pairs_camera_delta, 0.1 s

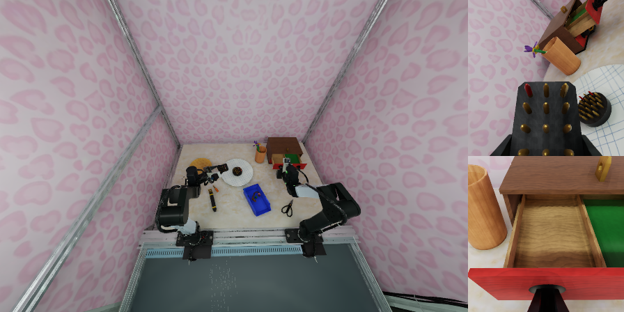R 334 83 950, 1 -45 90, 100 0 -1, 10. L -93 87 859, 81 -37 46, 33 93 16, 48. Camera 887, -1 -64 -77

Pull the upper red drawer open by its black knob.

R: position x=+0 y=+26 z=-11 rotation rx=-1.9 ry=+0.7 rz=+0.1 grip=-10 | L: position x=+0 y=+0 z=+0 grip=-12
